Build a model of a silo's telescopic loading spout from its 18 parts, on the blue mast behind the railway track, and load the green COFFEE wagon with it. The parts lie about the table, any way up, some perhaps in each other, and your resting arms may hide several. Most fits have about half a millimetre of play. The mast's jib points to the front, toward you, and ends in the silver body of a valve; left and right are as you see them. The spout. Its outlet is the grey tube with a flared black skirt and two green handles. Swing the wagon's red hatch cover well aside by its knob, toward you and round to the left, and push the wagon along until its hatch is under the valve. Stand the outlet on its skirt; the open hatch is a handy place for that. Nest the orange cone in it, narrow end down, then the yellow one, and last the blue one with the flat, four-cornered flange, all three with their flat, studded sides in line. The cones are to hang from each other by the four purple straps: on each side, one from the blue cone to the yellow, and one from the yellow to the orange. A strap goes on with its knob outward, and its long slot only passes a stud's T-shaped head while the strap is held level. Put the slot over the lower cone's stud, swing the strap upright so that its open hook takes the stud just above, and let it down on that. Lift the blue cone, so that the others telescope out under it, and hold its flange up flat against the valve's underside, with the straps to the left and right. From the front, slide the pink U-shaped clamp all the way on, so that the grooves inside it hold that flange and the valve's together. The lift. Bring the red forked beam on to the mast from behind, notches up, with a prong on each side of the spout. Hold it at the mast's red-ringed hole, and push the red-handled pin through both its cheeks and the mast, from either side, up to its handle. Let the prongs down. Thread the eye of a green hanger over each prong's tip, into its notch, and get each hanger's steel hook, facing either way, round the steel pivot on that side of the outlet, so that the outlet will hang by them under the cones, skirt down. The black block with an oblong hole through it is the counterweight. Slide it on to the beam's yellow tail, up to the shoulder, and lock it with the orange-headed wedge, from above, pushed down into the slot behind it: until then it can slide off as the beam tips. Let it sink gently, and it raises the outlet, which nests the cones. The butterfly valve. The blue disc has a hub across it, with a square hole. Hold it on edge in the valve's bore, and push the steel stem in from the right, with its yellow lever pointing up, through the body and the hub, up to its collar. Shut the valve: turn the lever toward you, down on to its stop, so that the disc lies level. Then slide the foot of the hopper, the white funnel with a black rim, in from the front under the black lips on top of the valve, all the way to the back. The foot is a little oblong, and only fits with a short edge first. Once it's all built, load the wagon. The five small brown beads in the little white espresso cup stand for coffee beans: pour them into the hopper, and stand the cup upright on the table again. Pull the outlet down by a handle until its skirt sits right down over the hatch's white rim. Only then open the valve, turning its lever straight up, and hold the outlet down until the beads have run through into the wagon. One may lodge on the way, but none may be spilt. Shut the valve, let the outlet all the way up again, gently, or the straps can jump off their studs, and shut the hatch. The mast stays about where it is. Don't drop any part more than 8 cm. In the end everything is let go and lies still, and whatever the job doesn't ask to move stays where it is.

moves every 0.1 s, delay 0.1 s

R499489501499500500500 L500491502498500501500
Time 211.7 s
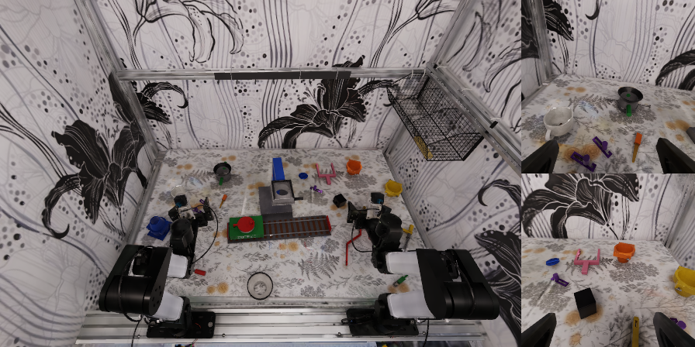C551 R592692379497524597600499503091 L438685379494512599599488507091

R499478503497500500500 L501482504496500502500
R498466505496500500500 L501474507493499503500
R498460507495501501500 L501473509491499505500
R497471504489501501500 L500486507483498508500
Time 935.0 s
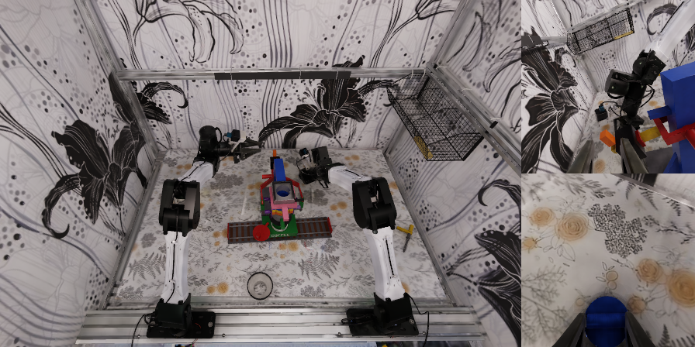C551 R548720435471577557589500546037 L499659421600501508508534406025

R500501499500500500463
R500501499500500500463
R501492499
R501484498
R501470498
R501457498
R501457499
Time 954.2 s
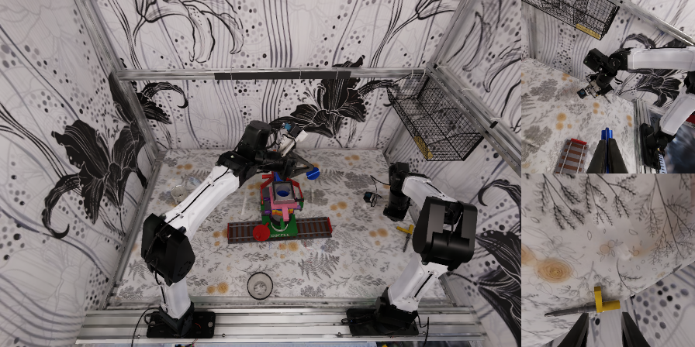C551 R628707372532595503553479582031 L537633372596528505517459410003

R510508486489500502500
R509507487489500502500
R509508488489500502500
R509508488489500502500
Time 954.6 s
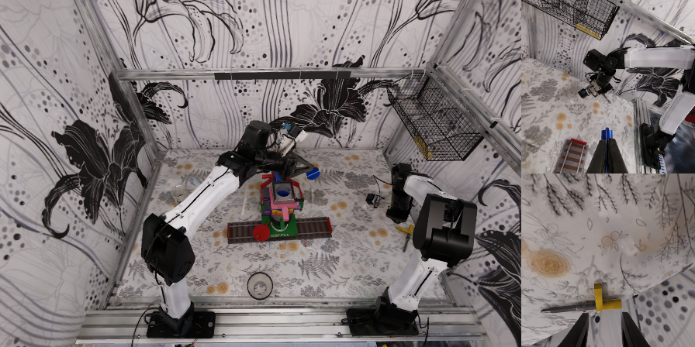C551 R630708371532595499553484583031 L537633372596528505517459410003

R507506488490500502500
R504504488492501502500
R502503489493501502500
R501503490493501502500
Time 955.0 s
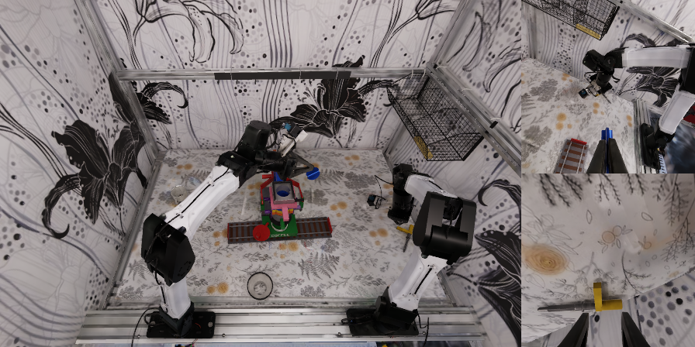C551 R632709371532595496552486584031 L537633372596528505517459410003

R502503490493501502500
R501503490493501502500
R501503491494501502500
R500502492496500501500
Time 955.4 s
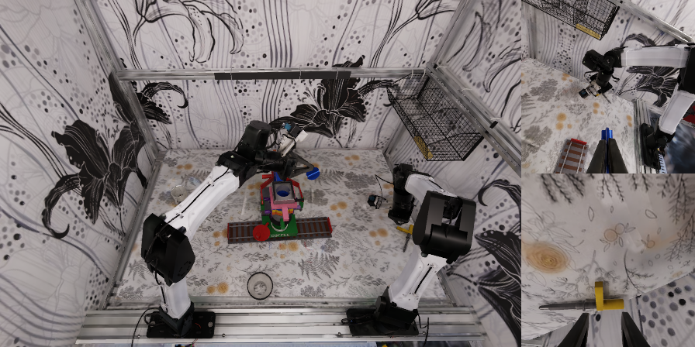C551 R632710370531595493553489584031 L537633372596528505517459410003

R500501495
hold
hold
hold
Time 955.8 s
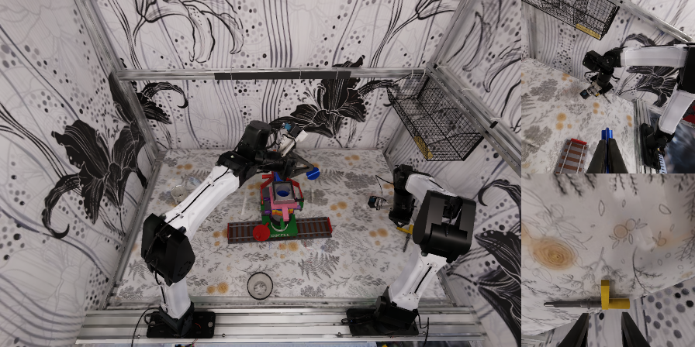C551 R632710368530595490553492585031 L537633372596528505517459410003

hold
R503508499499501500500
R506514499
R507519498498501499500
R507519499
R504514499
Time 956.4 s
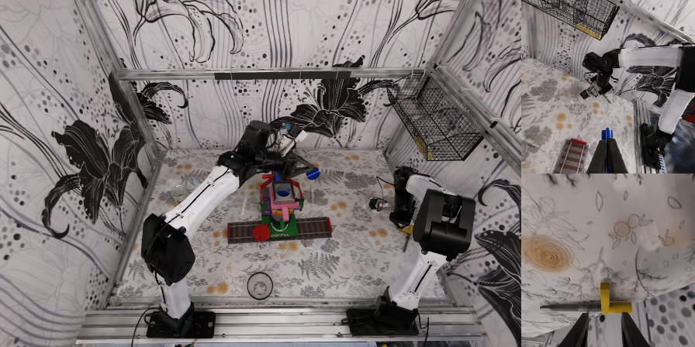C551 R634713368530595488554494584031 L537633372596528505517459410003

R503513499
R503512500
R503514499500501500500
R503515499
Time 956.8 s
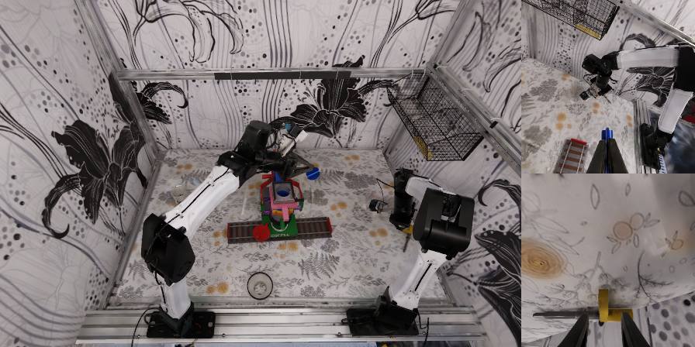C551 R635715367531594488554493584031 L537633372596528505517459410003

R503515498
R502513498
R501510498
R500507499
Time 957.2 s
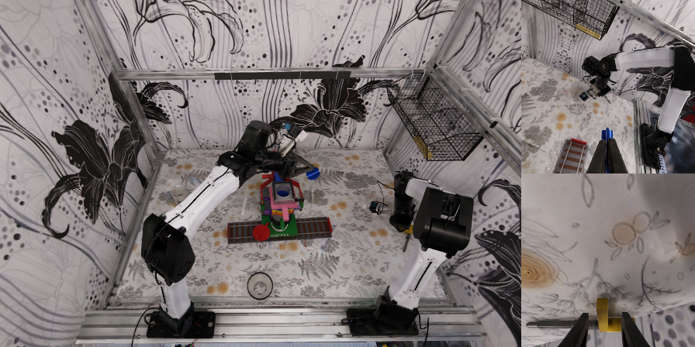C551 R636718367531594487554494584031 L537633372596528505517459410003

R499506499
R499506499
R499506498
R499505499
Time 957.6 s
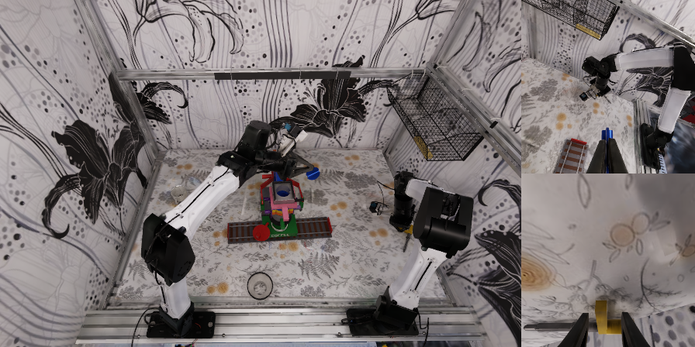C551 R637719367531594488554493584031 L537633372596528505517459410003

R499503499
hold
hold
hold
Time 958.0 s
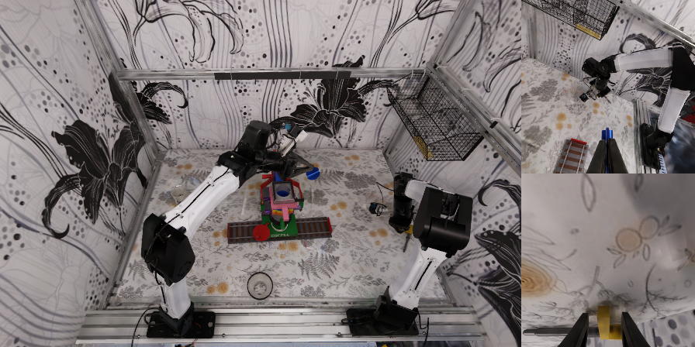C551 R636720367531594487554494584031 L537633372596528505517459410003

hold
R500500500499500500468
R500500500499500500468
R500500500499500500487
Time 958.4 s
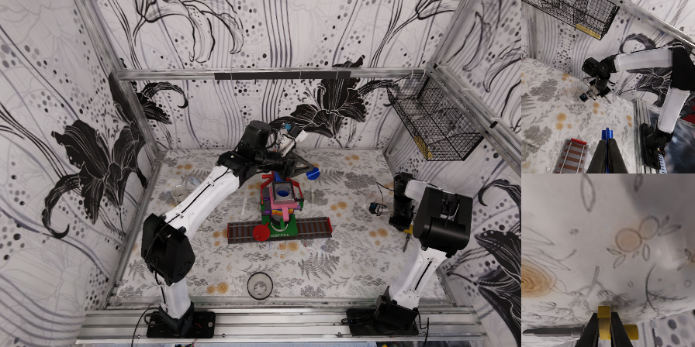C551 R636720367531594487554493584011 L537633372596528505517459410003

R500500500500500500491
R500500500500500500491
R500500500500500500491
R500492500
R500483500
R500469499
R500456501
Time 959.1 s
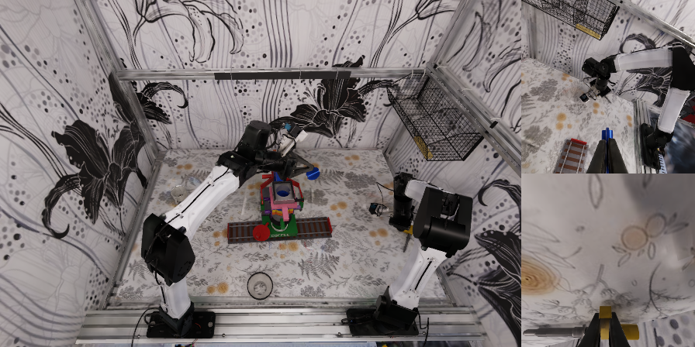C551 R636719366530594486554495584009 L537633372596528505517459410003

R501460502
R501467502
R500478500
R500484500
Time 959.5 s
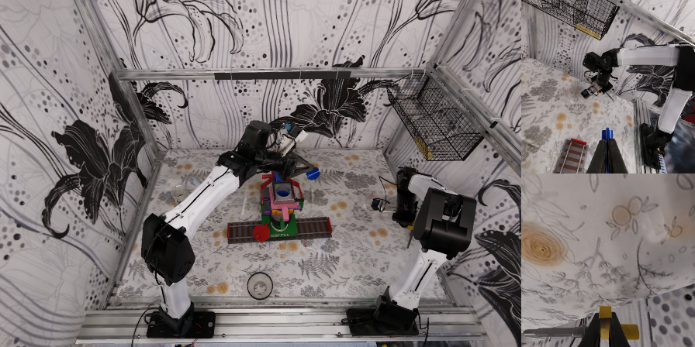C551 R636713366530594485554496584009 L537633372596528505517459410003

R500484502
R501484503503500499491
R501485504503500499491
R501489504503500499491
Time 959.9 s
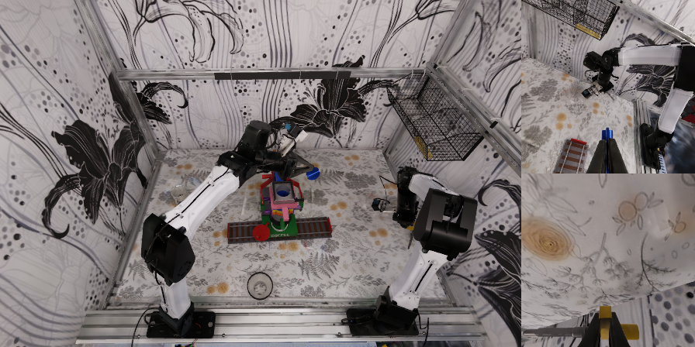C551 R636711366530594485554496584009 L537633372596528505517459410003

R500494502
hold
hold
R500502500
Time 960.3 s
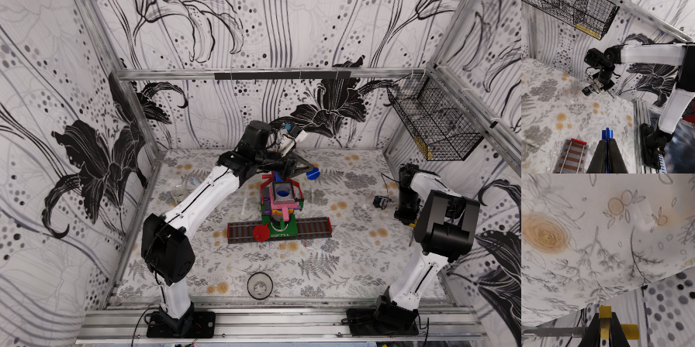C551 R637708367531594487554494584009 L537633372596528505517459410003

R500502500
R500502500
R500502500
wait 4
R491491504504501500491 L493503499505502502497
R481479508508502500491 L486506498509504504497
R474469511512503500491 L480509495513506506497
R464466514516504502491 L470509495515507507497
R460469513518507504491 L463508493517508508497
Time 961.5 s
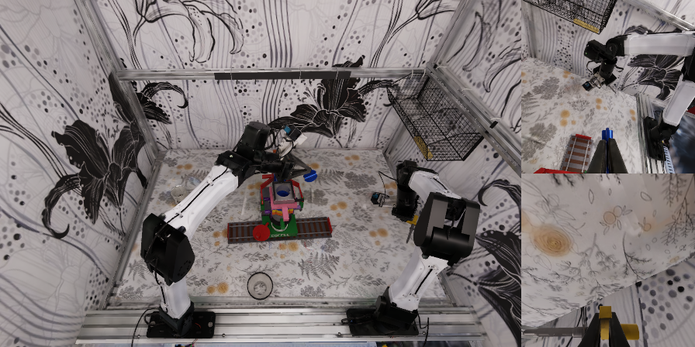C551 R632703369532595494555487583009 L534636372595532503515465407003

R464479510516508505491 L464504490516508507497
R462485508517509507491 L462504483517510509497
R461487510519510508491 L460505479517511510497
R469490510516509507491 L468503480514509508497
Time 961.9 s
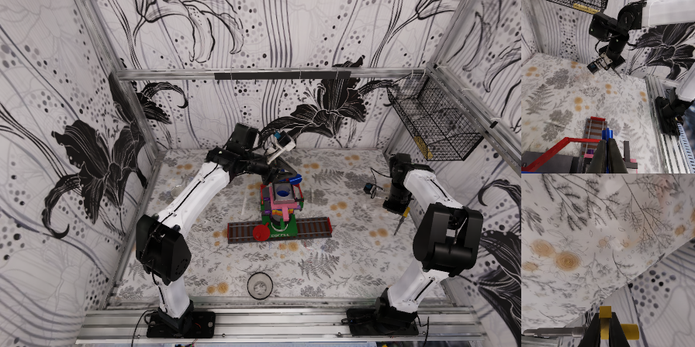C551 R622695372530595508559475577009 L524641372591541502512479403003

R469486514519510507491 L478498484510507504497
R468485516522511508491 L489494487507505501497
R464483516525512509491 L493493489504503500497
R463479518527512510491 L494492491503502500497
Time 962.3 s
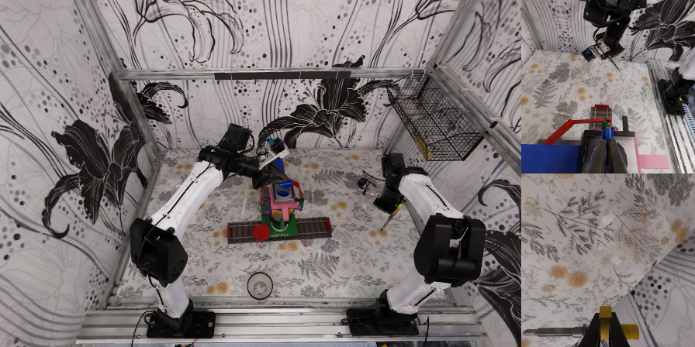C551 R612691374526594521566467567009 L519643369589546501507488401003

R465477520528513511491 L494492492
R467476521529513512491 L495491492
R468475520529513512491 L496491494
R469473519529513513491 L497494496
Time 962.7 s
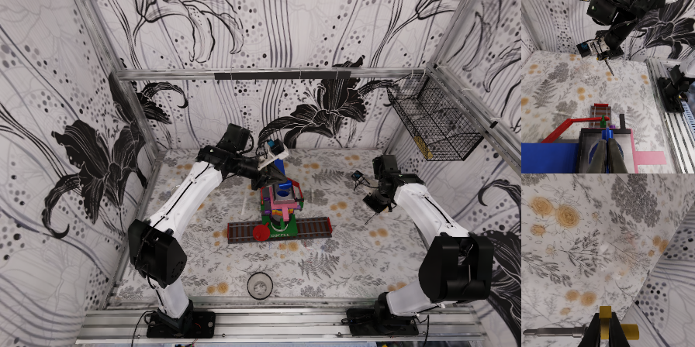C551 R602685376522589540575458552009 L518642368589546501506490401003

R469470519530512514491 L498497499
R470468518530512514491
R471466516530511514491 L500502501
R471464515530511514491 L501501501
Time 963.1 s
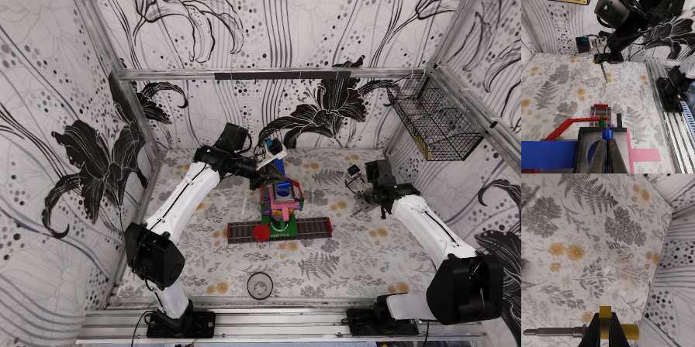C551 R592679378517580558583457535009 L517640367589546501506491401003

R470462512531510516491 L501501501
R470460511531510517491 L501501501
R468458507531509518491 L501501501
R467456505531508519491 L501501501
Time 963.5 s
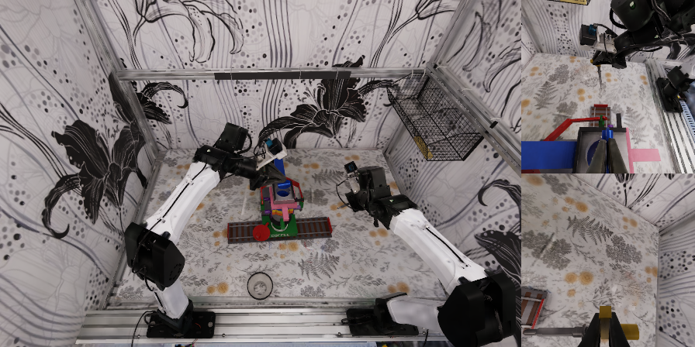C551 R582672378512567574590461521009 L517640367589546501506490401003

R466456501530507520491 L501501501
R467456498528506521491 L501501501
R477463500523506518491
R476465498521505519491
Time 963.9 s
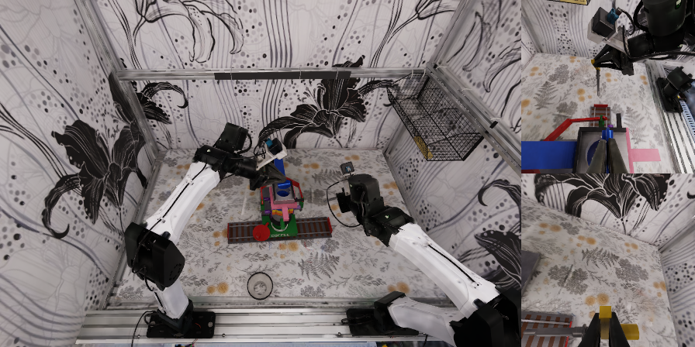C551 R570663376505551586595471512009 L517640367589546501506490401003

R475467495520504519491
R473469492519502518491
R476470493517502518491
R481472495515503516491
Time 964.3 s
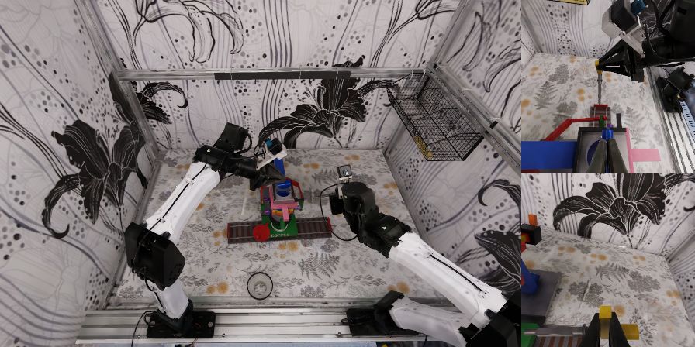C551 R561658372499540592598481510009 L517640367589546501506490401003

R483476496513503515491
R485480497511502513491
R488482498510502512491
R490482499509502511491 L501502501
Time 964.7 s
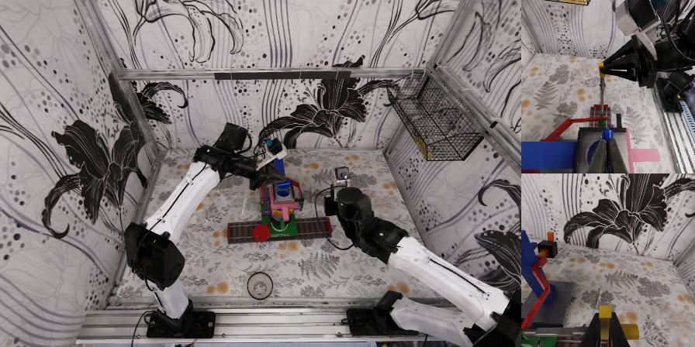C551 R556654370495533594599488509009 L517640367589546501506491401003

R491483499509502511491
R491483498509502511491
R491484498508501510491
R491484498508501510491
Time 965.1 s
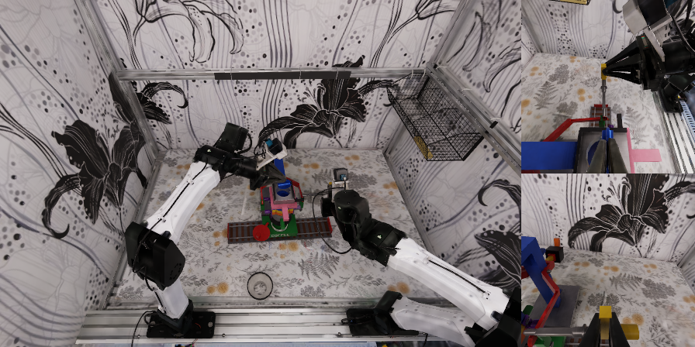C551 R553653369494531595599491509009 L517640367589546501506490401003

R494485500507502509491
R496486501507502509491
R498487502506502508491
R497487502506501507491
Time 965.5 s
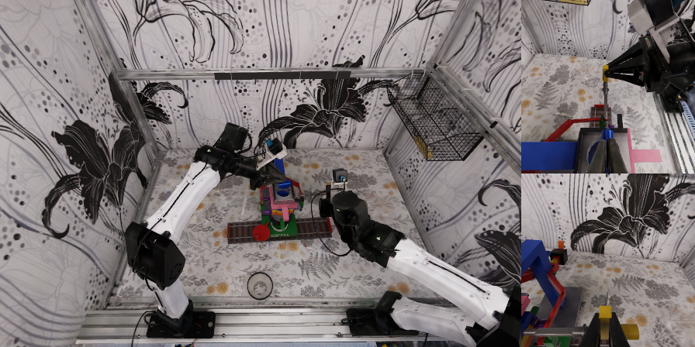C551 R552652368493529595599493509009 L517640367589545501506491401003

R497487502506501507491
R497487502506501507491
R498489502506501506491
R498491501505501505491
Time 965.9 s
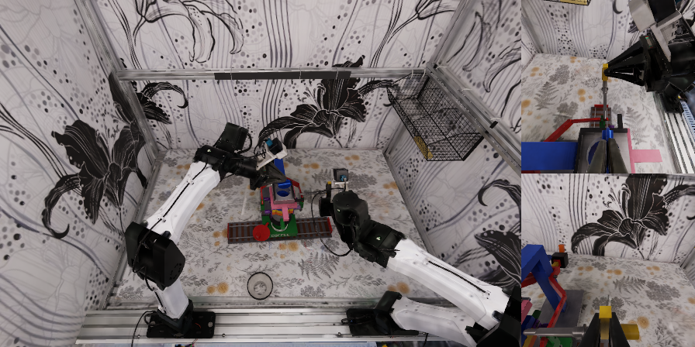C551 R552651368493527596600496508009 L517640367589545501506491401003

R499493501503500503491
R499495501
R500498500
hold
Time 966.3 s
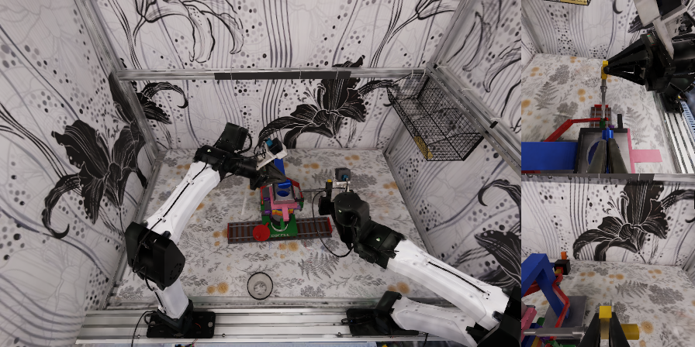C551 R551649369493524597600499508009 L517640367589545501506491401003

hold
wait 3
R498501500 L500505500501500502497
R497501500 L500509500503500505497
R496501500 L500513501504500507497
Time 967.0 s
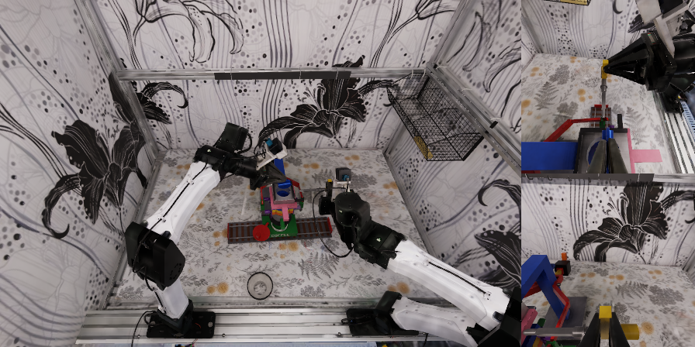C551 R551649369493523597600499508009 L517640367589546501506491401003

R495502500 L499516502505499509497
R494502500 L499517502504499510497
R493502500499501500491 L498517502504499510497
R493502500 L498516502503499510497
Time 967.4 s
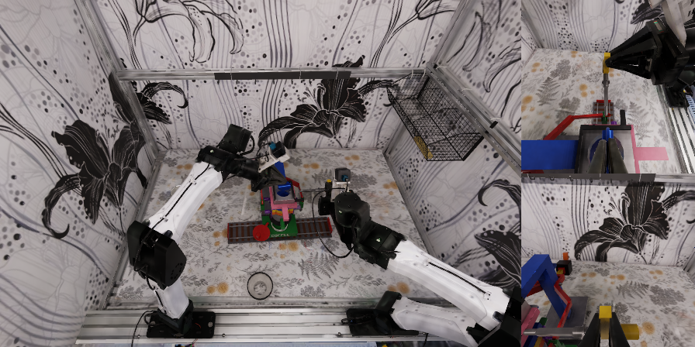C551 R550649368492523597600499508009 L518644367586551502506494400003

R494501501 L498514502503499510497
R497499501 L498509502503499508497
R497497501 L498507502503499507497
R496497501 L498506501503499507497
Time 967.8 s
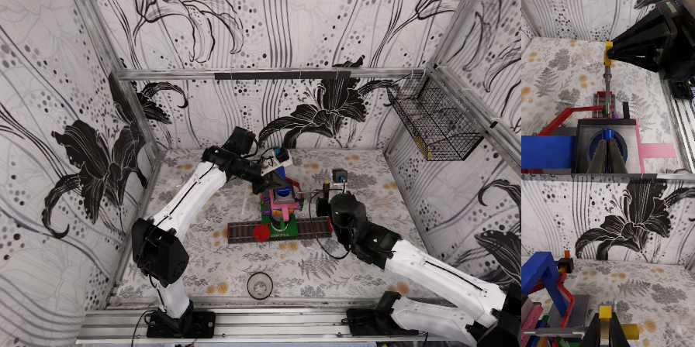C551 R549650368492524597600499508009 L518648368582557502507494400003

R496497501 L498504501503500506497
R497497502 L499503501503500505497
R497496502 L498503502503500504497
R496496502 L498502501502500503497
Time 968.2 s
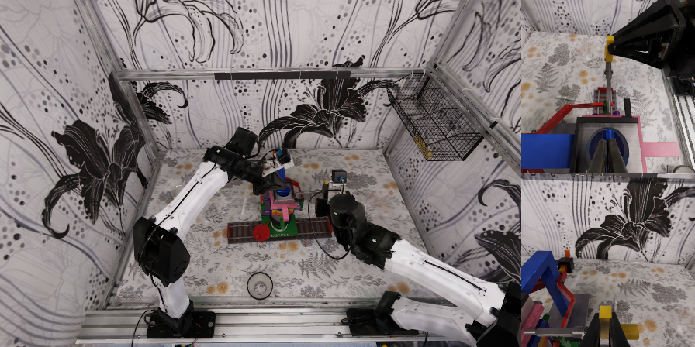C551 R549651368493524597600499508009 L518650368580560503507495400003

R496496501 L498502501502500503497
R498498500 L498502501502500503497
R499499500 L498503501502500503497
L498503501502500502497
